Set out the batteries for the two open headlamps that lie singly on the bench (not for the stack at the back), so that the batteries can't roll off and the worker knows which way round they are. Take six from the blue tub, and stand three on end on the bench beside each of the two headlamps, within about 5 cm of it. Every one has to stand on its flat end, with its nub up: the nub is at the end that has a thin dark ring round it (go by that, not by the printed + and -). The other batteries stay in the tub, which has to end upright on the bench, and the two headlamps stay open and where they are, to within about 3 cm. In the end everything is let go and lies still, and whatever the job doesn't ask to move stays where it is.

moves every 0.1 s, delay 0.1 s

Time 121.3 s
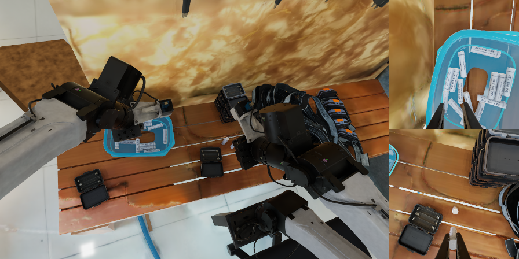C566 R550632298477587544588500547009 L484639311525591532528525407024

hold
R500506501 L501504501499498505490
R500513501 L503509501497496510490
R500520501500500500500 L502515500496495513494
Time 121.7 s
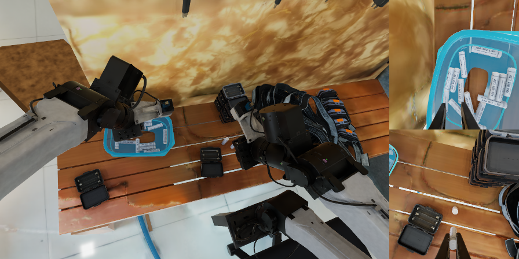C566 R550633298477587544588500547009 L485639312523592532527526407018

R498520503 L498520497495494514500
R497514506 L492523495496494510500
R496510507503500501500 L490520496497495506500
R496507506503500501500 L492517497499496503500
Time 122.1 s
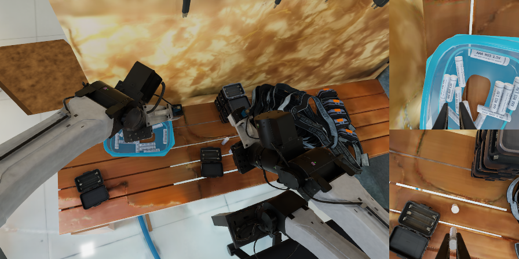C566 R551639297478588543589500546009 L487645312512595530526526407015

R497506506 L494516497499496501500
R497503505 L494514497499497501500
R497502504 L496511498
R497500503 L496508499
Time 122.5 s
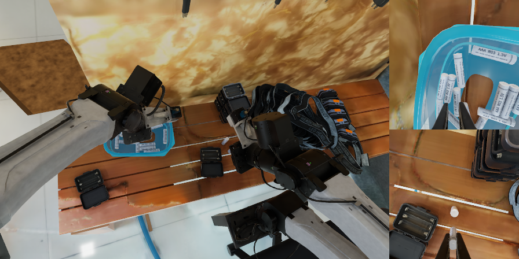C566 R551641298478587544589499546009 L486647312510595530526526407015

R498501503 L496508498
R498501502 L496508497
R498501502 L496508497
R498504502 L497509498
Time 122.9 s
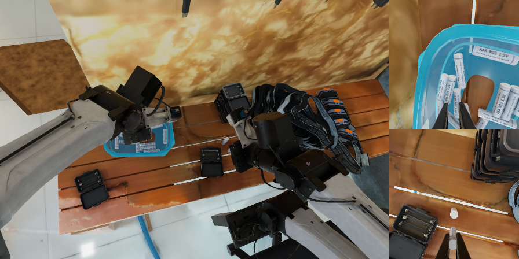C566 R551641298478587545589499546009 L485648312510595530527526407015

R499506501 L498509500
R499508501 L499510501
R499508501 L499511500
R498506501 L499509500
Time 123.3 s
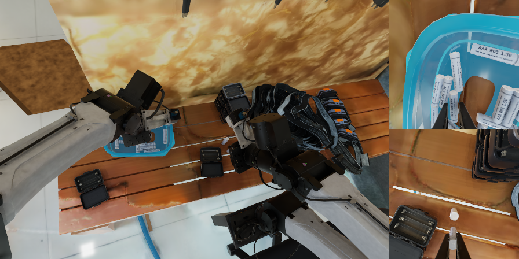C566 R551643298478587544589499546009 L485650311509595529528526407015

R498503502 L499505501
R499500502 L499502501
hold
hold
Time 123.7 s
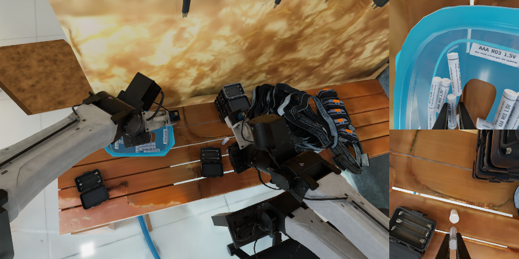C566 R551644298478587545589499546009 L485652311509595529528526407015

hold
R499498500501500501516 L500496502501499499493
R498495501501500501516 L501492503502499499493
R498492502502500501511 L501488503
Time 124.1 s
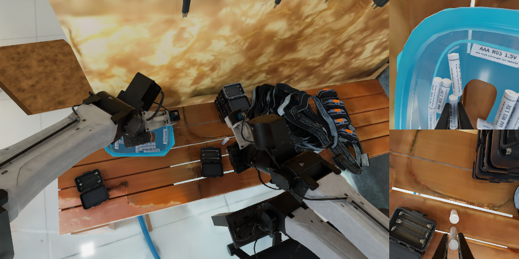C566 R551644299478587545589499546019 L485652311509595530528526408010

R498490503 L501483504502500499500
R498486503 L501473503
R498483502 L501462502
R498479502 L501451502501498498500
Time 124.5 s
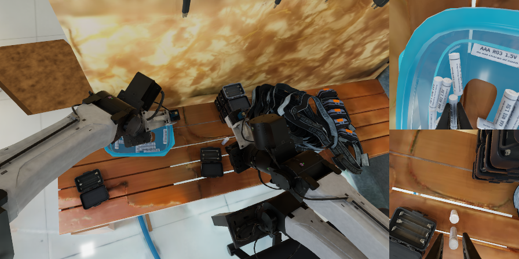C566 R550644299478587545589499546025 L485651311509595529528526408009

R499479500 L501444500500496497500
R500478499 L499447494496490494500
R501479498 L497453486492485492500
R501478497501500500500 L496461478489481490500
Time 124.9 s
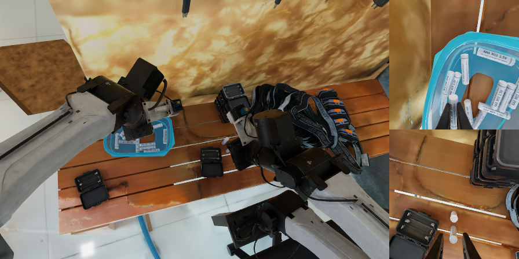C566 R550639299477586546589499546025 L486642312509596528533524409009

R501477497 L495466475487479489500
R498476496503497501500 L493468474487477489500
R496476495505494501500 L494467476487476488500
R493478493507492501500 L495467475487476488500
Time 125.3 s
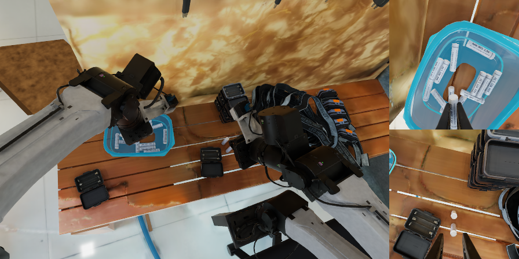C566 R550633299476584548588498547025 L485640306510598516552509415009

R490479492508491501500 L496467475488476487500
R488480493508490501500 L496468475488476487500
R489480494508491501500 L496470474487476488500
R489482494508491500500 L495475471486476488500
